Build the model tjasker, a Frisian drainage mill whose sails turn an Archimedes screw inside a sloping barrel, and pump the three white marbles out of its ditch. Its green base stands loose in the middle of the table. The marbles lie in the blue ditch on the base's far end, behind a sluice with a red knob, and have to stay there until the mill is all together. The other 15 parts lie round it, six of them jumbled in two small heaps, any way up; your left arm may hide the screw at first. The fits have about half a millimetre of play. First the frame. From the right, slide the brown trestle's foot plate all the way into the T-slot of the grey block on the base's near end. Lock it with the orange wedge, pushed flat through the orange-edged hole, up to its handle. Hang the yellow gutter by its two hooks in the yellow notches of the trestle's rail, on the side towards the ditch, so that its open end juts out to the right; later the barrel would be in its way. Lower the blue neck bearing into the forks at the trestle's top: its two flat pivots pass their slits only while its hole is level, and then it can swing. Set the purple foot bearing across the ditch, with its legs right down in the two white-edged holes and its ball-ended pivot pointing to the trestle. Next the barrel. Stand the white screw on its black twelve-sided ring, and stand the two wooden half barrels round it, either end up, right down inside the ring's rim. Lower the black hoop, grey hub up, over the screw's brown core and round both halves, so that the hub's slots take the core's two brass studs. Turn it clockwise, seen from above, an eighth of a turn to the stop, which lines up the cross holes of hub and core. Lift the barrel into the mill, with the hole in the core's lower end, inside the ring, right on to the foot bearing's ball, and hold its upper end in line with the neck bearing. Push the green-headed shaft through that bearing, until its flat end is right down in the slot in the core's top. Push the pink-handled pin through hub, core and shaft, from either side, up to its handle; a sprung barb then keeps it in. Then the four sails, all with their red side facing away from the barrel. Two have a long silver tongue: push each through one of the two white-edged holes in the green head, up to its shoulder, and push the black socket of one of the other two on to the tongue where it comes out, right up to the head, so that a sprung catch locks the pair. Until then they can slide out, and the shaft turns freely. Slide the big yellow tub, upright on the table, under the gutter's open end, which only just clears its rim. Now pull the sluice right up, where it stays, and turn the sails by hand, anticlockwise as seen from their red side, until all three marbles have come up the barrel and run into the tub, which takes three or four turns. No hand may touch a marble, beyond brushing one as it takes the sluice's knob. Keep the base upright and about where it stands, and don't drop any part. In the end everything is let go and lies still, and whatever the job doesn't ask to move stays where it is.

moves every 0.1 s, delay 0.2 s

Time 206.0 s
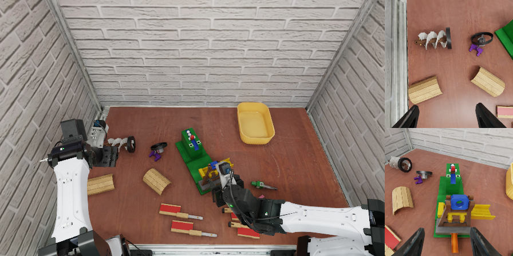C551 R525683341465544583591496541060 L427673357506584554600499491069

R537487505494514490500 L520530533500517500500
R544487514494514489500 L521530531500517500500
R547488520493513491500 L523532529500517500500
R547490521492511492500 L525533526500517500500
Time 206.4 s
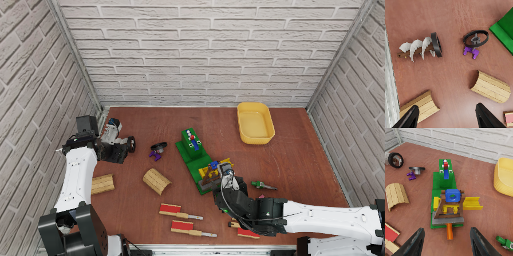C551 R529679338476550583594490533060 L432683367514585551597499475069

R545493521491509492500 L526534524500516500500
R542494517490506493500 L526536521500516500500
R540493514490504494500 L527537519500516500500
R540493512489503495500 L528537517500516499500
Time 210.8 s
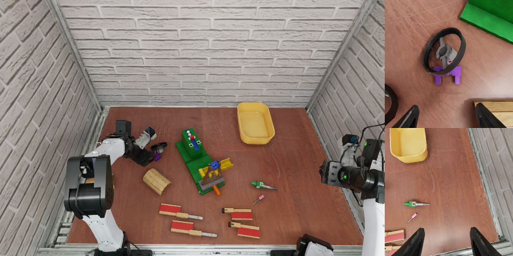C551 R612658335513581557598497483060 L452712382532587538578498437069

L506517509500499500500
L506516508
L507516509
L505512510501498501500
L505512512502497501500
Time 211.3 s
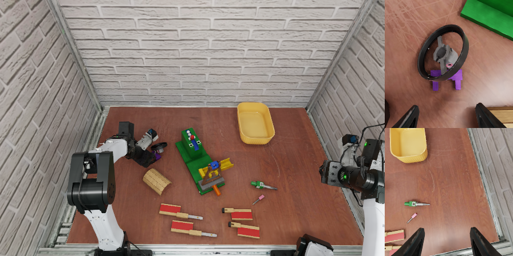C551 R612658335513581557598497483060 L453717384533587536578497437069

L503509509501498501500
L502507507
L500507506
L500506505
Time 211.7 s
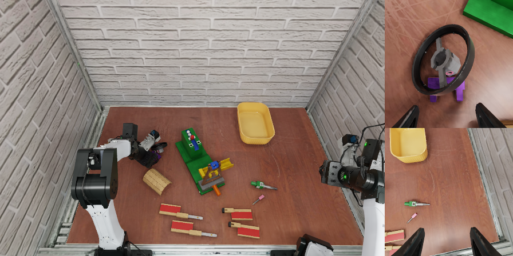C551 R612658335513581557598497483060 L455722386532587537578498438069

L501508503
L501508502
L501508502
L501506502
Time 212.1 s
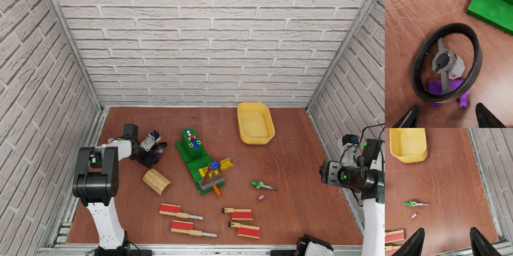C551 R612658335513581557598497483060 L455724387532587537578498438069

L501505502
L501503502
L501502501
hold
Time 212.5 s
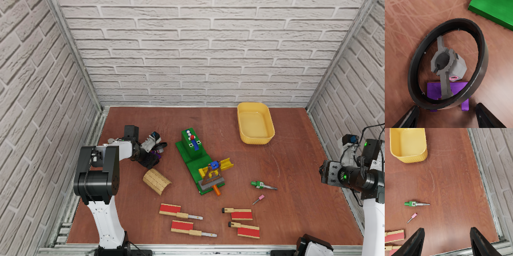C551 R612658335513581557598497483060 L455726387532587538578498438069

hold
hold
L500501500500499501494
L500501500500499501494
L500501500500499500488
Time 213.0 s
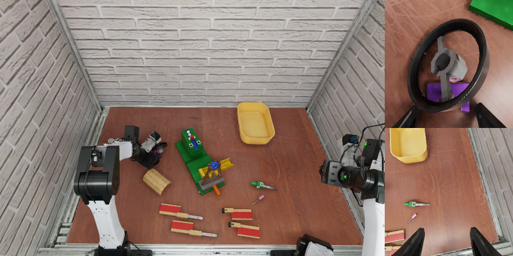C551 R612658335513581557598497483060 L455726387532587538579499438068

L499500500500499500488
L499501500500499500488
L499500500500500501488
L499500499500500501488
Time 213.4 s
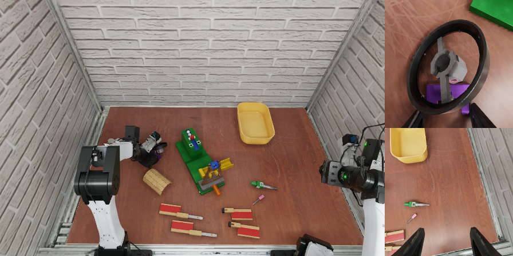C551 R612658335513581557598497483060 L455726387531587538579499439052

L499500499500500501488
L499500499500500501494
L499500499500500501494
L499500499500500501494
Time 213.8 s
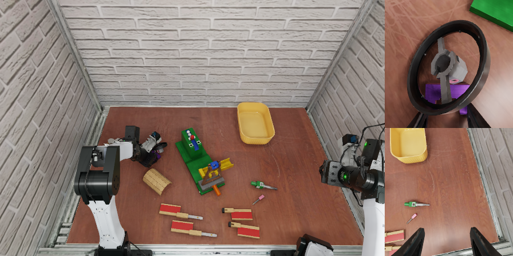C551 R612658335513581557598497483060 L455726387531587539579499439045

L500500499500500500504
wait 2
R492499507500499504510 L496499496
R483497513500497508510 L492499493
R472494520501496513507 L488497488
R465491525501496517500 L486496483
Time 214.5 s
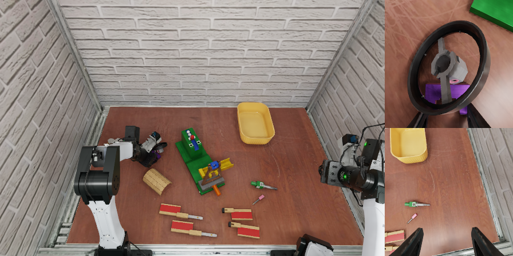C551 R611658336512581558599497483066 L455726387531587539579499439045

R468492522501497517500 L487496484
R465491520501498518500 L489493485
R462490519500498519500 L490490486
R463489516500497518500 L491489487
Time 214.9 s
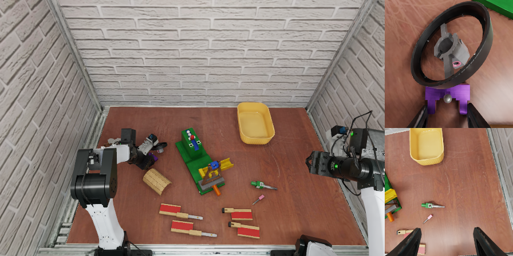C551 R603657343499582557599509489069 L452726384530587539580499440045

R461489515498497519500 L492484489
R458491514496497519500 L494479493
R458492512496497518500 L496476495
R456492510495497518500 L501471496504502500500
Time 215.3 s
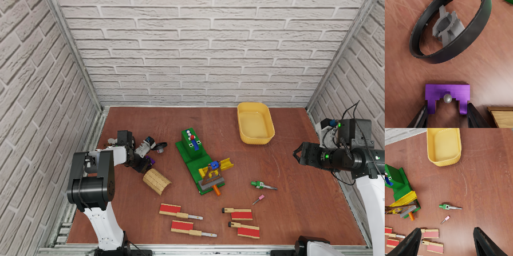C551 R592656348484582555597524492069 L449725379530588537580498440045

R455491508494498518500 L505469494505503502500
R457491507494497517500 L507470494506504503500
R456492505492497517500 L513471492509506505500
R455493503491497517500 L519473491511508508500
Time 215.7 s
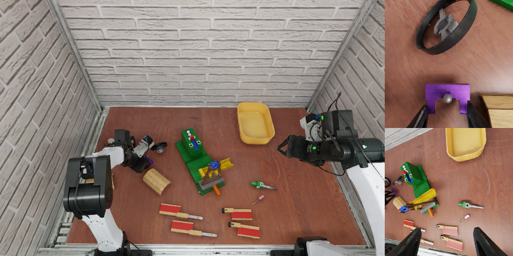C551 R579655352470581549592538495069 L448720377528588538580501440045

R455493502491497516500 L519475492512508509500
R454493499489497516500 L519472496515508509500
R453493497488497516500 L516471498517507509500
R454493496488497515500 L515472499517506509500
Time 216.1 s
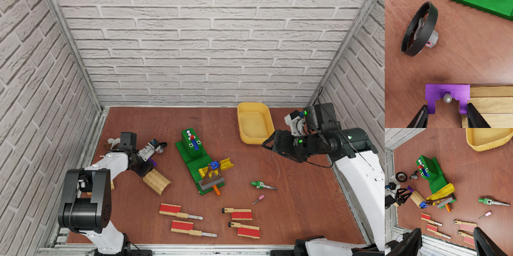C551 R567654353457580541587549494069 L454715372524588541574511434045

R454494493487497514500 L515472499518506508500
R453494491486497513500 L515471499519506508500
R454494490487496512500 L514472498519505507500
R454494488486496511500 L516468495522506508500
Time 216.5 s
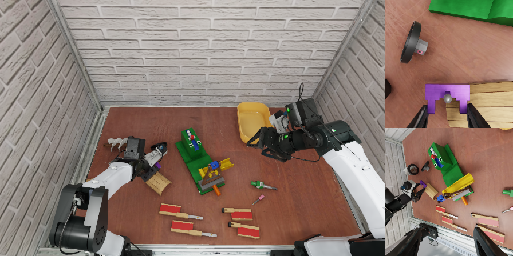C551 R553653352446579530581559491069 L459711367519585550567526430045

R455495486485496511500 L518465492525506508500
R462495487487497509500 L521462489528506508500
R471496488489498508500 L522460491530505507500
R483496492493499505500 L526458496529503504500
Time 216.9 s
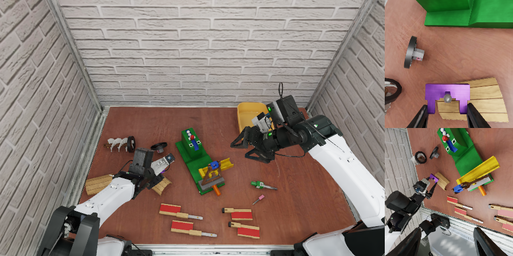C551 R539653349438576518576564487069 L465707360516577561557544430045

R490496495495499504500 L529456499527501503500
R493496497497499503500 L528456503524499501500
R494497497497499502500 L527456501522497498500
R495498497498499502500 L526456499521496495500
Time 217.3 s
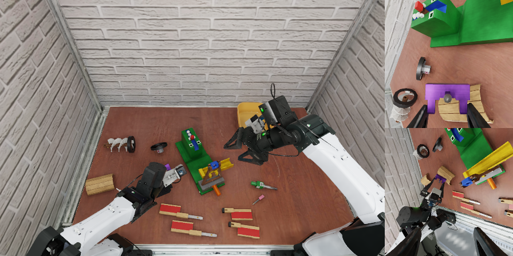C551 R535652348435575514573566484069 L475700354517563576545563437045

R495498497498499502500 L529455496521496494500
R496499497 L519462500516495493500
R497500498 L518461497515495491500
R498500499 L520459494515495489500
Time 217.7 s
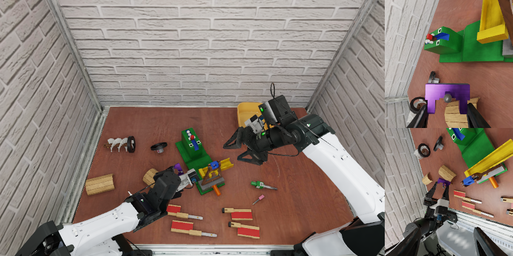C551 R534652347434574513572567483069 L486693351519551584541574446045

L529454487517497488500
L522459493514496488500
L518457492513495486500
L518455488513495485500
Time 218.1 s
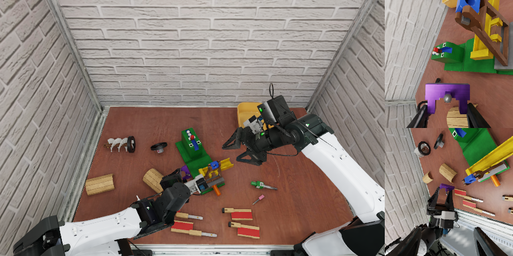C551 R534652347434574512572567482069 L493688345521541589541579454045

L525451480515497483500
L519457487512496484500
L514457486511495483500
L513457482510495482500
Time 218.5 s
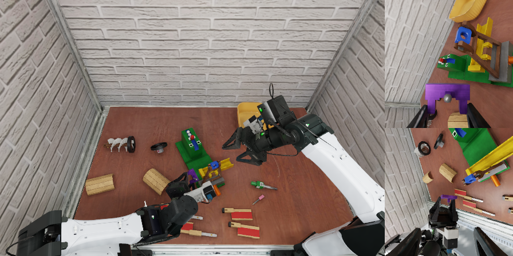C551 R534652347434574512572567482069 L499682339525531592544581461045

L517454472511497480500
L513460482508496482500
L514460486506495480500
L519459486506495478500
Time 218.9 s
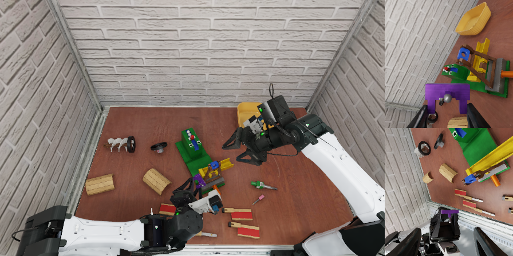C551 R534652347434574512572567482069 L504675331528520594550581468045

L521460484505497478500
L521466503503497481500
L518471525502496484500
L519475536501496486500
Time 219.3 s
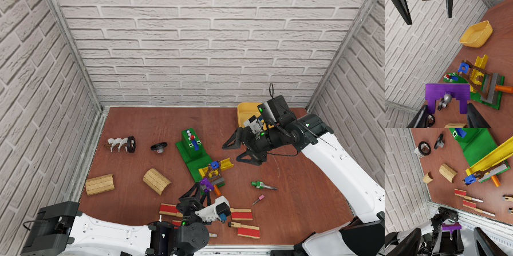C551 R534652347434574512572567482069 L510670325529512595558576472045

L520478529501500488500
L521477523502503489500
L519477520502504489500
L517478520503504490500
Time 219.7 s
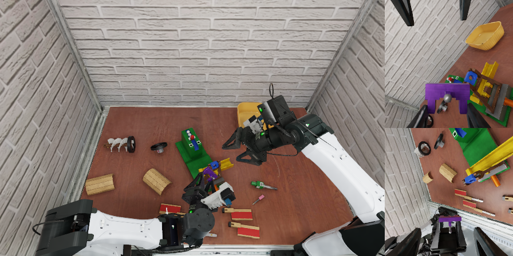C551 R534652347434574512572567482069 L513669334523510597564574477045

L515478517503504491500
L514478514503504491500
L514477512503504491500
L513477511503503491500
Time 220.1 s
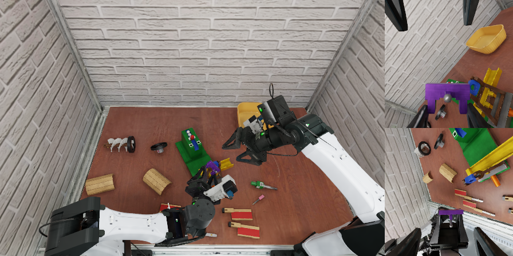C551 R534652347434574512572567482069 L515669340524509597565573477045

L512478511503503492500
L511479511503503492500
L510479511503503492500
L509479508503503492500
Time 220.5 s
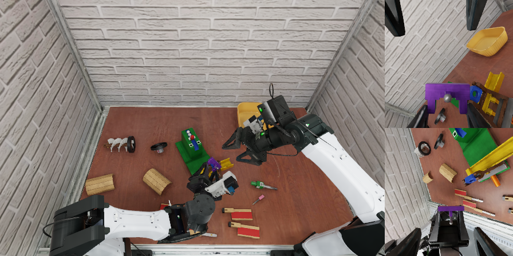C551 R534652347434574512572567482069 L516669343524509597565572477045

L509478506502503492500
L509478504502502492500
L508479504502502493500
L507481503502502493500
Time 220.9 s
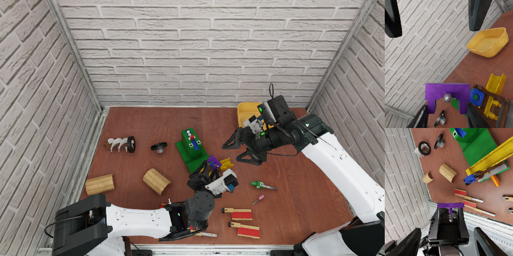C551 R534652347434574512572567482069 L517668345525508596566572477045

L507482503502502494500
L506484502502501494500
L504488502502501495500
L501494501
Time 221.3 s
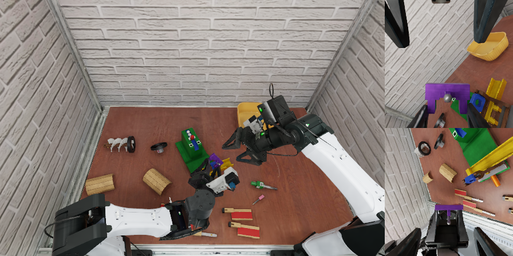C551 R534652347434574512572567482069 L518666345526507596568570477045

hold
hold
hold
hold
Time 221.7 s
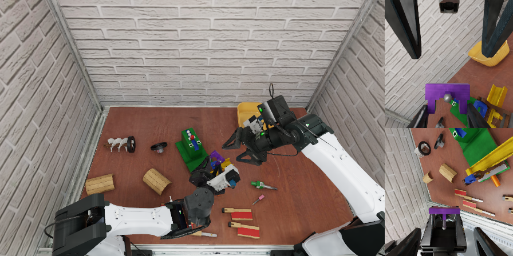C551 R534652347434574512572567482069 L519663346527504596570568477045

L500502500
L500502500
L500502500
L500502500
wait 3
R493505502500501500500
R488509503500503500500
R484512504499504500500
R488514504498505500500
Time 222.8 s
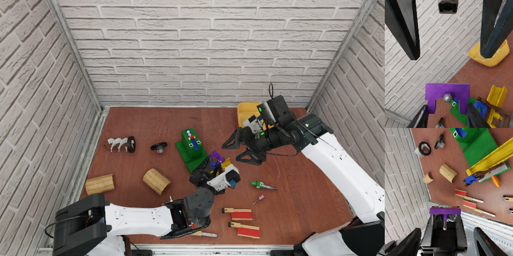C551 R533652347433574512572568483069 L519663346527504596570568477045

R492514505498504500500
R494514506498503500500
R495513505498502499500
R494514504
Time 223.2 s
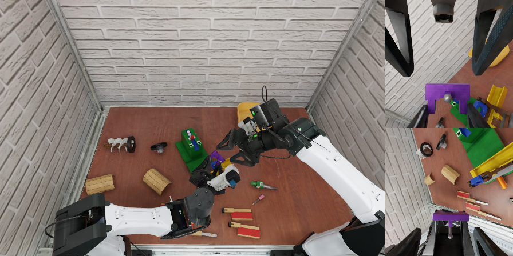C551 R529654347433573514571568482069 L519663346527504596570568477045

R493516503498502499500
R494518503497502498500
R495517503497502498500
R496514504497501499500
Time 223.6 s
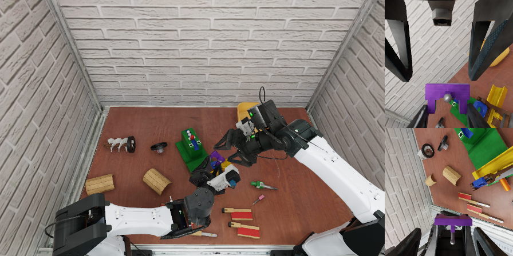C551 R527655348433572515570569483069 L519663346527504596570568477045

R497514503497501499500
R498514502497501498500
R499513501497501498500
R499513501497501498500
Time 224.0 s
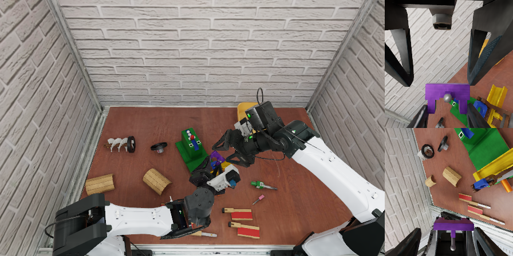C551 R526655348433572516570569483069 L519663346527504596570568477045

R499513501497501498500
R499513501496501498500
R500511501497501499500
R500506501
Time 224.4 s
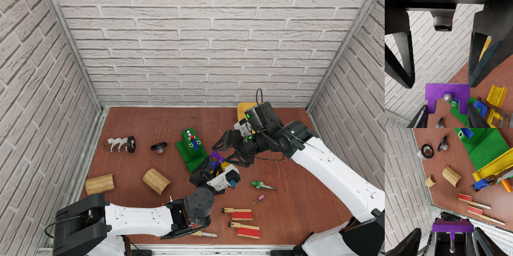C551 R526657348433573516570569482069 L519663346527504596570568477045

R501502500
hold
hold
hold
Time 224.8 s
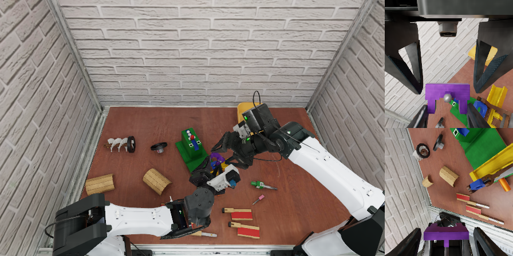C551 R526659349434574514571567480069 L519663346527504596570568477045

R501499500500500500460
R501499500500500500460
R501499500500500500460
R501499500500500500460
R500499500500500500460
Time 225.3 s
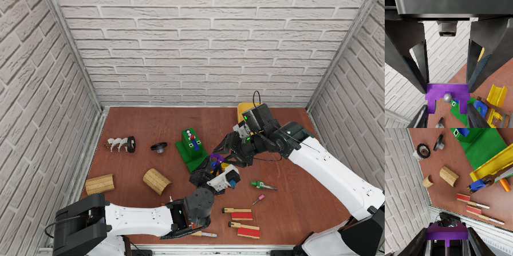C551 R526659349434574514571568480051 L519663346527504596570568477045

R500499500500500500460
hold
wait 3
L500500500500500500514
L500500500499500500514
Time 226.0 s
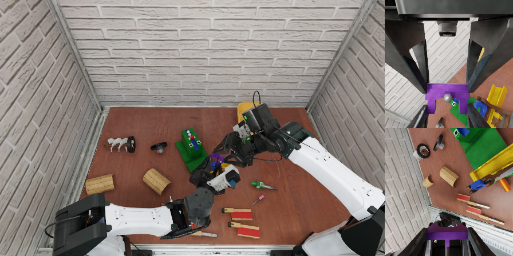C551 R526659349434574514571568480051 L519663346527504596570568477045

L500500500500500500510
hold
hold
hold
